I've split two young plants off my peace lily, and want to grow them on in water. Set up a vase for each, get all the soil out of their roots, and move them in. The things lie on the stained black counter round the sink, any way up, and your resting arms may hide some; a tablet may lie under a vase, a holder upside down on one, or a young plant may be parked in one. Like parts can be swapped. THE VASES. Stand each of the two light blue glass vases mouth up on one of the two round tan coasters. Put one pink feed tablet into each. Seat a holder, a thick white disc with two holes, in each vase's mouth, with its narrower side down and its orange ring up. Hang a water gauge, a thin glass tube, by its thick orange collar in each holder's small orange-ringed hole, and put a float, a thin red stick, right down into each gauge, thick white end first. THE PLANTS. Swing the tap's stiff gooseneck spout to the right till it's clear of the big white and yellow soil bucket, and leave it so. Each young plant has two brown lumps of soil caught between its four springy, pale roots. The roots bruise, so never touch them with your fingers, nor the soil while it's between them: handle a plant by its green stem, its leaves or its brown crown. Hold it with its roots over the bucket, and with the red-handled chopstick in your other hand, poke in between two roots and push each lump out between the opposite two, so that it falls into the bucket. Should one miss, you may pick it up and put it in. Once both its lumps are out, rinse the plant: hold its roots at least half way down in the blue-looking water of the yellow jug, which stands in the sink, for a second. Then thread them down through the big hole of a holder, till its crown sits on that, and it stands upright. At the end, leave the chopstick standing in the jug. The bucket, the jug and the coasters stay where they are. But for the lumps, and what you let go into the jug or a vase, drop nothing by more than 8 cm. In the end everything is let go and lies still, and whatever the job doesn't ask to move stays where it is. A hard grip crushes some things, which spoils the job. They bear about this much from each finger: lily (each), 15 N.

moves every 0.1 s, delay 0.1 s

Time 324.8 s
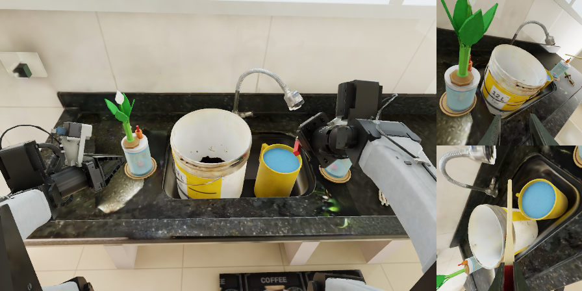C546 R552611366480568570554567450010 L448621356562525574576456451032

R470509496501505513490 L510494480494499489500
R472510496501506513490 L510495483493499488500
R468508499504506513490 L512496482491498487500
R460510498504506515490 L514495479490498485500
R475511496501506511490 L511496485493499488500
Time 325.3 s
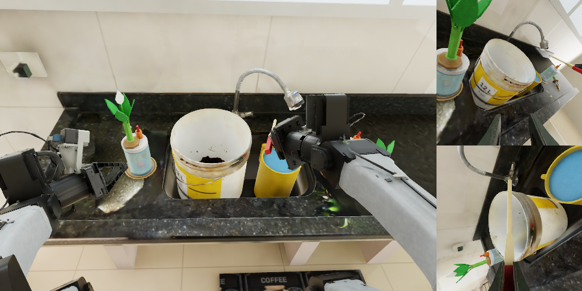C546 R536611368469556577541580457010 L451619349562525574571442460032

R476511497501507511490 L511498487492498488500
R471510500503507513490 L513499486490498486500
R462512500503506515490 L515497484489498485500
R478518498498506510490 L511499489492498489500
R479519498498507510490 L510500491491498488500
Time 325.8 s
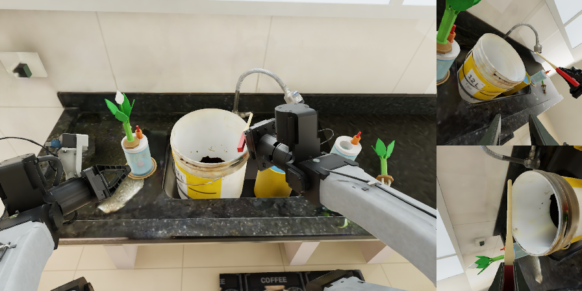C546 R521611369462543582525590464010 L454617345563523574563429468032

R473514500502507511490 L511501491489497487500
R463515500503506513490 L513499491488497486500
R479519498499506508490 L510500493491497489500
R480519499499507509490 L510501495490496488500
R474514501503507511490 L511502495488496487500
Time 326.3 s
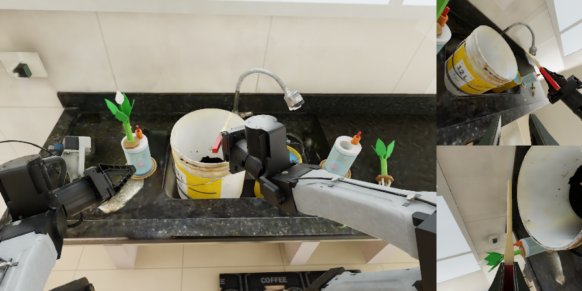C546 R508612370459532586510595469010 L458615343564522573554419477032

R464516500503506512490 L512500496488496486500
R480521497499505507490 L508500498491496489500
R496517497497505503490 L512500501489495487500
R505509497498505501490 L517498504486494484500
R504507496499503500490 L523497508483493480500
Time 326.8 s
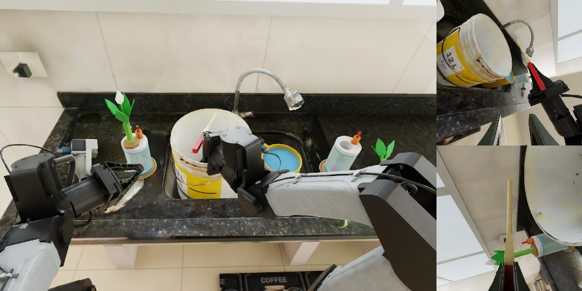C546 R498614372460523589497596474010 L464614343566522572542410489032

R502507495 L524498513481491478500
R501507495 L523499517480490479500
R501507496 L519502519479489480500
R501505497 L514500520483489483500
R500502498 L506493515491491488500
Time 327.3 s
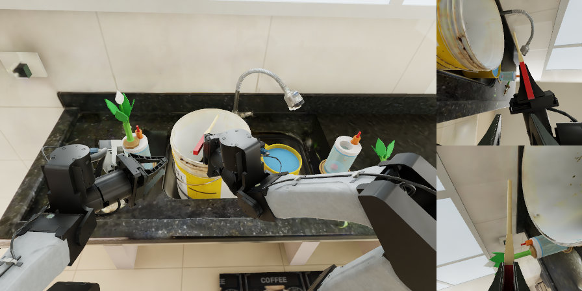C546 R498616371461524589497596473010 L476614347569522569522403510032

L505489513494492490500
L506485512496494491500
L508484512497495492500
L506485511498496493500
L506486509499496493500
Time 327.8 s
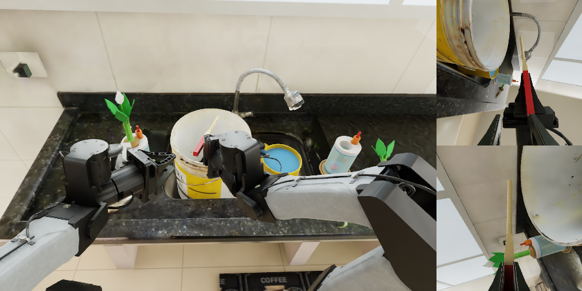C546 R498616371462524589497596473010 L480615351566525571511403523032

L506486509499497494500
L506486508499497494500
L506485509500497494500
L504485507501497495500
L502486505501498496500
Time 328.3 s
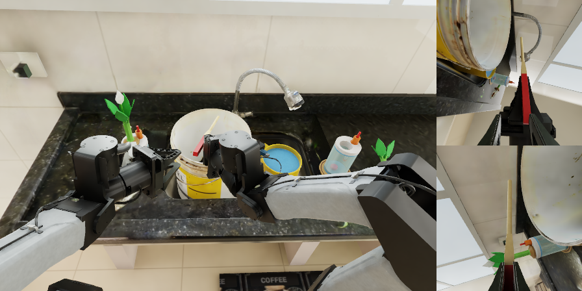C546 R498616371462524589497596473010 L483615354566525571505404528032

L500486503503498497500
L501486503503499498500
L501487502503499498500
L501487502503500498500
L500489501503500498500
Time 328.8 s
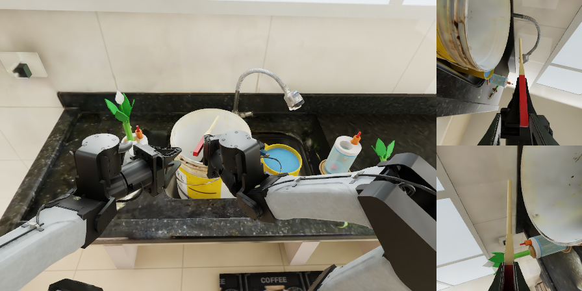C546 R498616371462524589497596473010 L483614355565524572503404529032

L500491501
L500494500
L500496500
L500497500
L500498500
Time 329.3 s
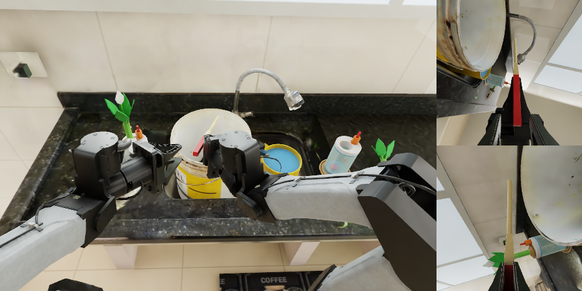C546 R498616371462524589497596473010 L483612355565522573502404527032

hold
hold
hold
L508500501
L515500502
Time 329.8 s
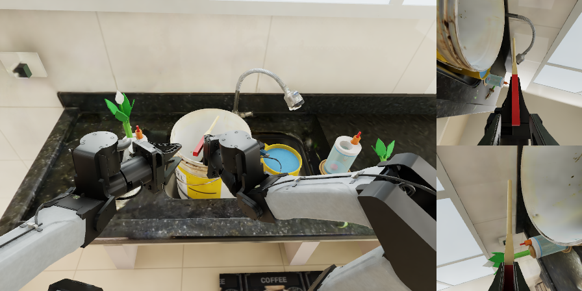C546 R498616371462524589497596473010 L483611355566521573502404526032

L518501504
L510506505
L507507505498497501500
L507506505498497501500
L509506504
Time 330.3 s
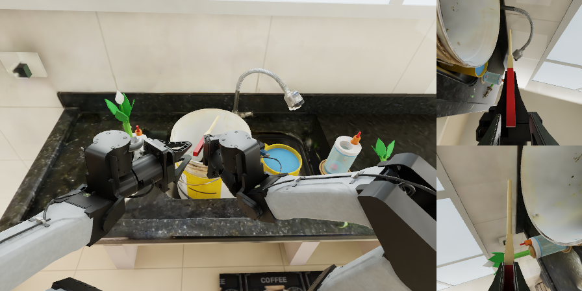C546 R498616371462524589497596473010 L489610355567519572502403525032

L508506505
L507506505
L507506504
L507507503
L504506503
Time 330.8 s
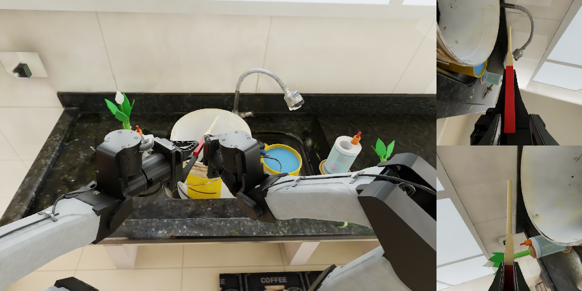C546 R498616371462524589497596473010 L493610356566520572502403525032

L502506503
L501506502
L501506502
L501507501
L501507501
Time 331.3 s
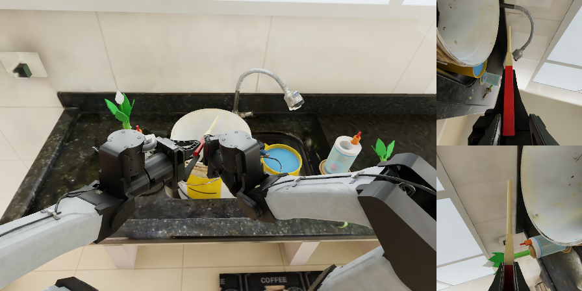C546 R498616371462524589497596473010 L493610356565520573502403525032

L501505501
L500503500
hold
hold
hold
L500501500501501500468
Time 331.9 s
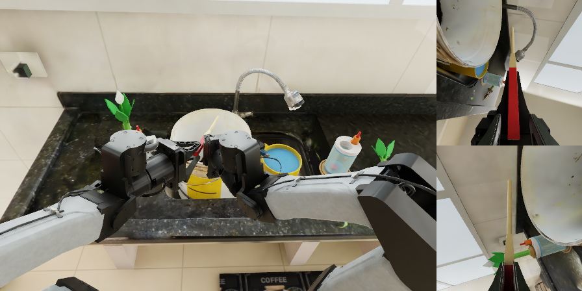C546 R498616371462524589497596473010 L493611357565521573502404526032

L500501500501501500468
L500500500501500500490
R500503500 L499501499500500500491
R500502500 L499501500500500500491
R500503500
R500503500
R500503500
R500502500
R500503500
R500502500
R500502500
R500502500
R500502500
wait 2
R499502499
R499502499
R499501500500500500527
R500501500500500500527
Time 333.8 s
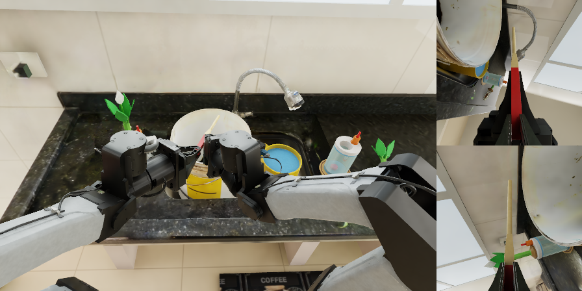C546 R498616371462523589496596473014 L494611357565521573502403526010

R500500501500500500518
R502498502 L500502499
R502498503
R502497502
R513496497
R521495492
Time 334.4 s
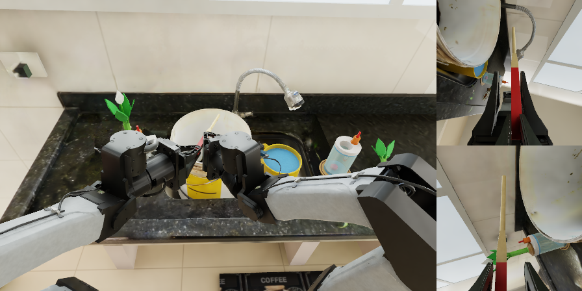C546 R498617370460525588497596472036 L494611357565520573502403525010

R526493488501502501500
R519489492502502502500
R515491493
R513493493
R514494493
